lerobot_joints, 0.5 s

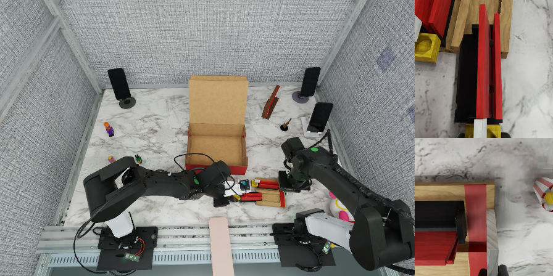R joints 12 65 37 -63 0 19, 147 -273 51, -1 -1 -100, -13 -99 1, 6. L joints -65 98 44 4 17 20, 129 -78 37, 1 -68 -73, -100 1 -2, 23. Camera -144 30 856, 55 -1 -84, -2 -100 0
{"right_j1.pos": 12.2, "right_j2.pos": 64.8, "right_j3.pos": 37.0, "right_j4.pos": -62.6, "right_j5.pos": -0.4, "right_j6.pos": 19.4, "right_grip.pos": 6, "left_j1.pos": -64.6, "left_j2.pos": 97.6, "left_j3.pos": 44.1, "left_j4.pos": 3.9, "left_j5.pos": 16.8, "left_j6.pos": 20.4, "left_grip.pos": 23}

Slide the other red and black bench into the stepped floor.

{"right_j1.pos": 12.2, "right_j2.pos": 64.8, "right_j3.pos": 37.0, "right_j4.pos": -62.6, "right_j5.pos": -0.4, "right_j6.pos": 19.4, "right_grip.pos": 0, "left_j1.pos": -62.3, "left_j2.pos": 99.6, "left_j3.pos": 46.5, "left_j4.pos": 1.9, "left_j5.pos": 21.7, "left_j6.pos": 24.5, "left_grip.pos": 0}
